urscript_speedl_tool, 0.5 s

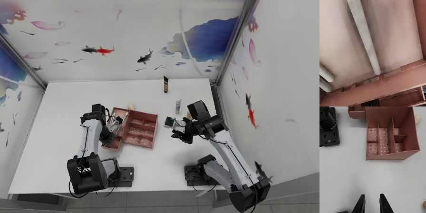R 51 784 328, -63 77 13, 19 0 98, 21. L -285 899 337, -2 100 -3, 80 0 -60, 3. Camera 990, -2 85 52, 100 2 0

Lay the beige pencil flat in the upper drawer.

speedl(in_tool([0.000, 0.000, 0.000, 0.00, 0.00, 0.00]), a=5) # right
rq_move(196) # right
speedl(in_tool([0.000, 0.000, -0.001, 0.00, 0.00, 0.00]), a=5) # left
rq_move(254) # left
